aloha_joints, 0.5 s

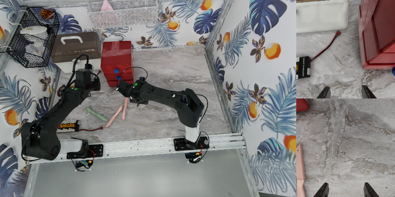R joints 56 106 85 -62 23 67, 265 -34 107, 38 -12 -92, -23 -97 3, 46. L joints -14 77 51 -17 -9 -8, 377 238 153, 73 -2 -68, -4 -100 -2, 43. Camera -147 -48 909, 45 -3 -89, -7 -100 -1
[-0.236, 1.343, 0.892, -0.305, -0.152, -0.133, 0.47, 0.976, 1.849, 1.490, -1.077, 0.395, 1.164, 0.49]

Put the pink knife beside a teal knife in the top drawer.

[-0.119, 1.386, 1.095, -0.781, -0.082, -0.094, 0.53, 1.197, 2.189, 1.740, -0.958, 0.681, 1.314, 0.50]
